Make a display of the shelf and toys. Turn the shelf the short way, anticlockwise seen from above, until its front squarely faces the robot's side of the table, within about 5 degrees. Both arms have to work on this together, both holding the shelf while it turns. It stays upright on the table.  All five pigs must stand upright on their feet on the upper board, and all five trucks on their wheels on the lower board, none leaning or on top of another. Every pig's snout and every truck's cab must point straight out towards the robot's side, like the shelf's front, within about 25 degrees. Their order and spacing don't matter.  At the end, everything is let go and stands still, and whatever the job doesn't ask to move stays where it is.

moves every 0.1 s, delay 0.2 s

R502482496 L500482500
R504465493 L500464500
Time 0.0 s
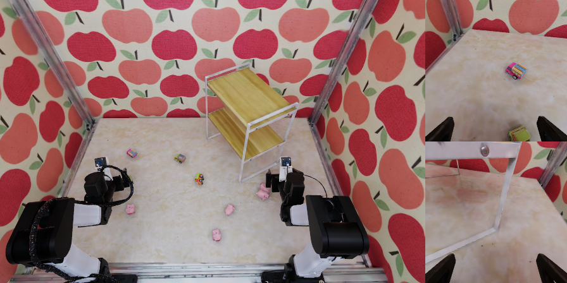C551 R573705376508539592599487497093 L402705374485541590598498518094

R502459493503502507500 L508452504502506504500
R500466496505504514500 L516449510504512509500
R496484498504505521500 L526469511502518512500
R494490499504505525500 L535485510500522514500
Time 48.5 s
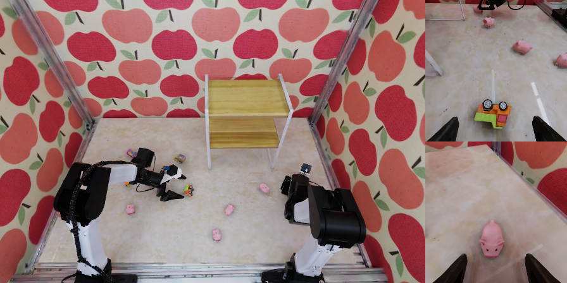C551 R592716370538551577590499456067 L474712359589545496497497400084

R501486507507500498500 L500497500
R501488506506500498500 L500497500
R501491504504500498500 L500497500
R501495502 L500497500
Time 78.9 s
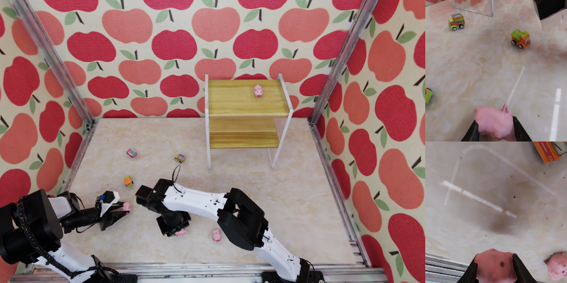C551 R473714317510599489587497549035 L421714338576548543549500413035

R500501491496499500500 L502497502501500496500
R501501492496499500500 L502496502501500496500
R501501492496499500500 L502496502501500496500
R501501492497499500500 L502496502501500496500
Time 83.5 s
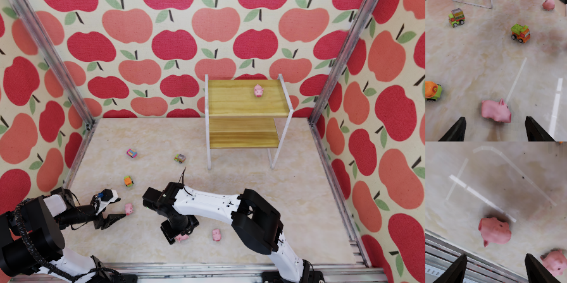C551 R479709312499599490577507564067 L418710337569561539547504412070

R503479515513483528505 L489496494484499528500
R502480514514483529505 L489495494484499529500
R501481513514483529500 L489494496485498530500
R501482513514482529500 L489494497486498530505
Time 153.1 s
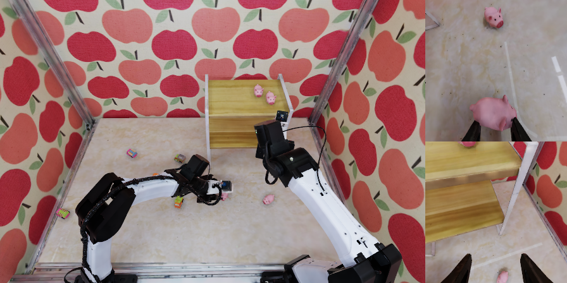C551 R554654367528560575595495469056 L512713353569571510494520402034

R507534482507514499500 L517481515495492481500
R507525486506512499500 L515481512496494484500
R508525486506513499500 L515480513496494483500
R508527485507514499500 L516479513496493482500
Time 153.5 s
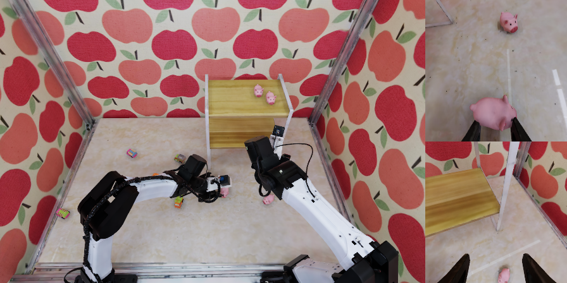C551 R554664363535557574591495460061 L513713356574566513505514401034

R508537481506514498500 L515480515496492481500
R508530484505512497500 L514481513497494484500
R509530484505513497505 L514480514498494483500
R509532484506514497505 L515480515498494482500
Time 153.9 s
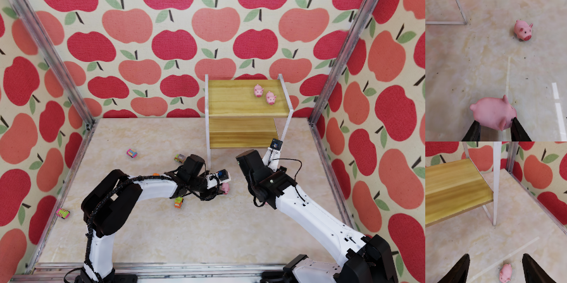C551 R554674359542554572587497451061 L513714360578561517517507402034

R509542479504514496500 L515482516497493481500
R510533482503512496500 L513482512498495484500
R510531482504512496500 L512485509501498486500
R511532481505513496500 L512489507503501488500
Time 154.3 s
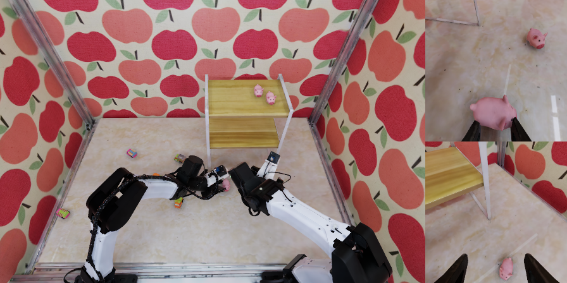C551 R554683356549553570582498443065 L514716363580556521525500403034

R511542477504514494500 L512495506504502490500
R513533480503512494500 L510494504504502491500
R514529481503511494500 L511486503504503492500
R515524482504511494500 L511478503505503491500
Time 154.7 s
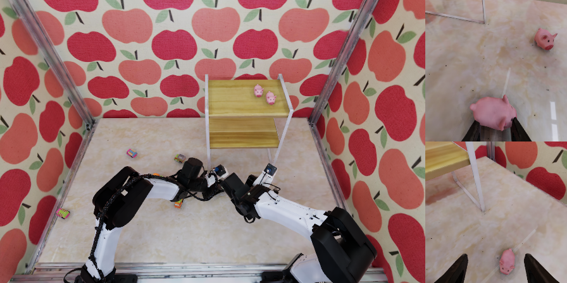C551 R553694353556551566576501435065 L515720364582553523529497404034

R514527481502510492500 L511476503505503491500
R515525480500508491500 L511476503505503491500
R516514483500506492500 L511477503505503492500
R516510485500504492500 L510478503505503492500
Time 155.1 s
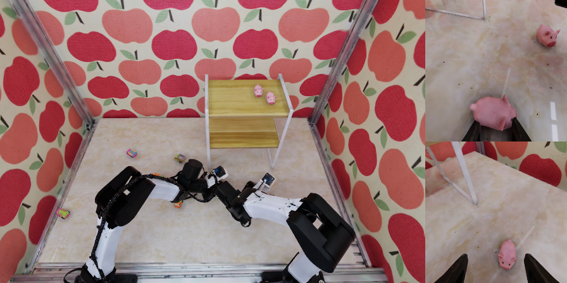C551 R553704350562550561568505427065 L515721365582553523529497404034

R515509487499502491500 L510478502505503492500
R515511487498501490500 L510478502505503492500
R514510488497500490500 L510479502505503492500
R513508489498500490500 L510479502504503493500
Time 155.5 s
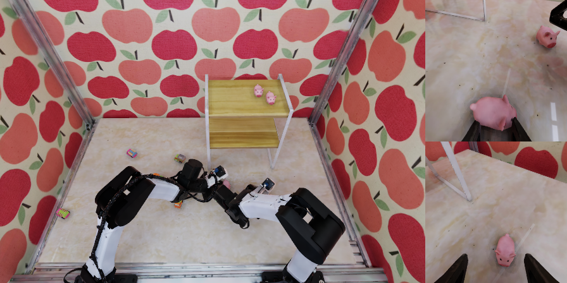C551 R554708349564549559565507425065 L515721365582552523529497404034

R513507490498499490500 L510479502504503493500
R513508489498499490500 L510479502504503493500
R513506489497499490500 L510480502504503493500
R512503490497499490500 L510479502504503493500
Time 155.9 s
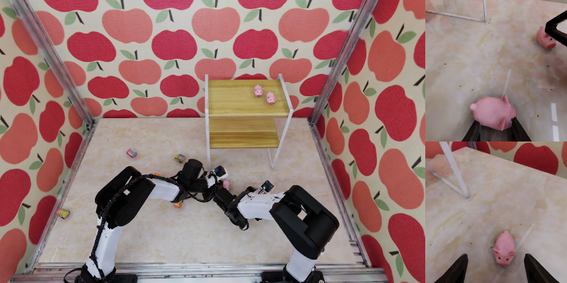C551 R554711349564549559565507424065 L515721365582552523529497404034

R512500490497499491500 L510480502504503493500
R513499489497499491500 L510479502504503493500
R513499489497499490500 L510479502504503493500
R513499489497499490500 L510480502504503493500
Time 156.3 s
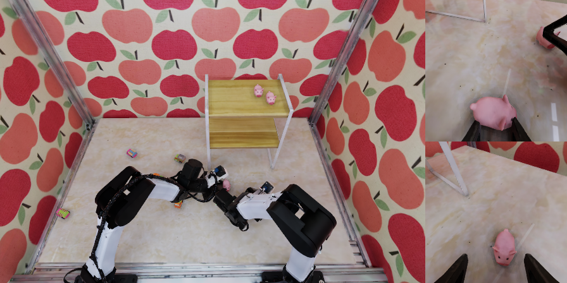C551 R554712349564549560565507424065 L515721365582552523529497404034

R513499489497499490500 L510480502504503493500
R513499489497499490500 L510479502504503493500
R513499489497499490500 L510480502504503493500
R514499489497499490500 L510480502504503493500
R512499490497499491500 L510479502504503493500
R509498493497500493500 L510479502504503493500
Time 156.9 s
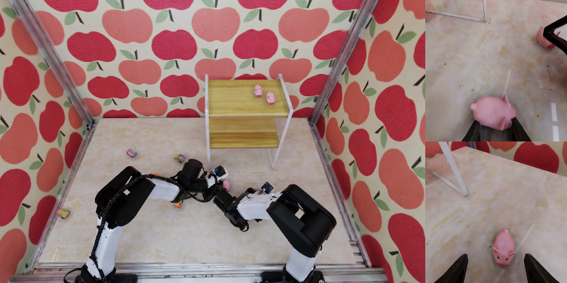C551 R555712348565547560565506425065 L515721365582552523529497404034

R506498495497500495500 L510480502504503493500
R506498495497500495500 L510480502504503493500
R505498496498500496500 L510479502504503493500
R504498496498500496500 L510480502504503493500
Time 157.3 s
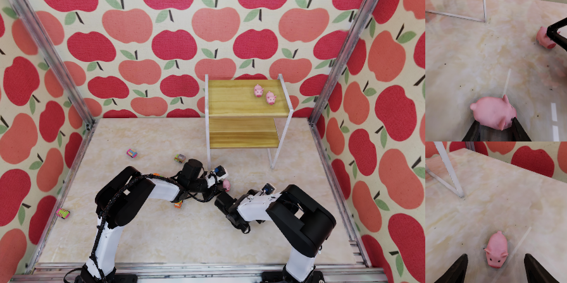C551 R556712347566546559565504424065 L515721365582552523529497404034

R504498497498499496500 L510479502504503493500
R504498497498499496500 L510479502504503493500
R504498497498499496500 L510480502504503493500
R504498497498500496500 L510480502504503493506
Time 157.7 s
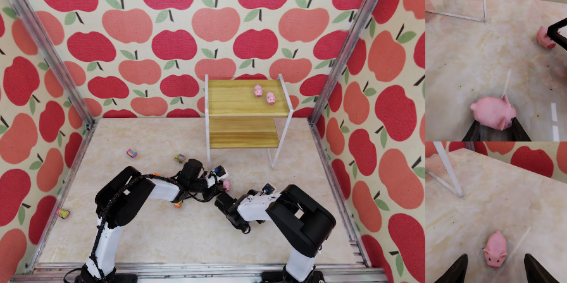C551 R556712347566546559565504424065 L515721365582552523529497404033

R504498497498500496500 L510479502504503493500
R504498497498499496500 L510480502504503493506
R504498497498499496500 L510480502504503493506
R504497497499499497500 L510479502504503493500
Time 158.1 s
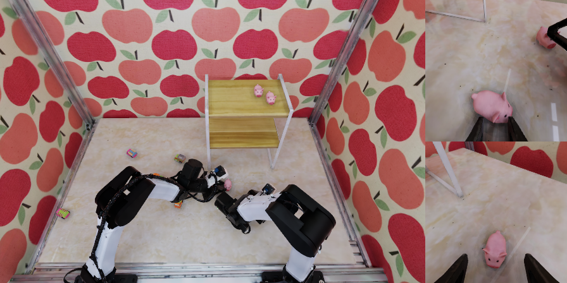C551 R556712347566546559565503424065 L515721365582552523529497404028

R504498497499499497500 L510479502504503493506
R503498497499499497500 L510479502504503493500
R500500500500500500500 L500500500500500500506
L500500500500500500506
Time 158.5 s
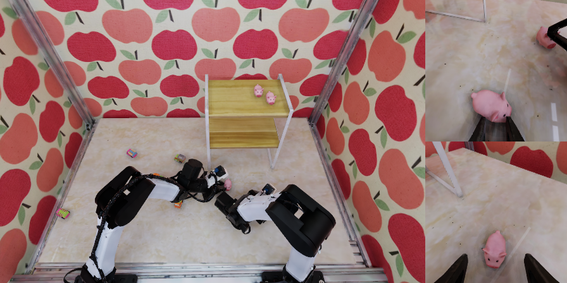C551 R556712347566546559565503424065 L515721365582552523529497404023

hold
L501499501500500500506
L501498501
L501497501501500499506
